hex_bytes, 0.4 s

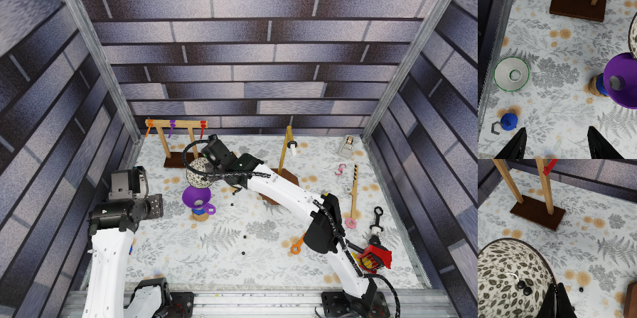R -84 686 521, -32 69 65, 91 5 40, 5. L -277 667 354, -8 84 54, 99 1 13, 60. Camera 893, 0 78 63, 100 0 0

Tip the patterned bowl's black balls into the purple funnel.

7EB7FE7FD80A7F57FEFFF7FB8017FF80D80780558D
